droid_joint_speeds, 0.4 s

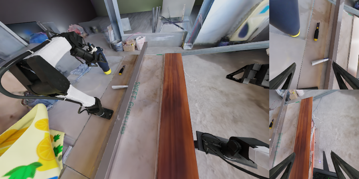R joints 13 55 70 -66 -4 15, 233 -318 269, 62 22 -75, 7 -97 -22, 91. L joints 24 81 79 -65 22 3, 314 459 213, 48 -18 -86, 21 -93 31, 90. Camera -82 3 551, 51 27 -82, 29 -95 -13

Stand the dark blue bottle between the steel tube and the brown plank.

[0.00, 0.00, 0.00, 0.00, 0.00, 0.00, 0.00, 0.54, -0.24, -0.77, 0.97, 0.62, 0.17, 0.00]
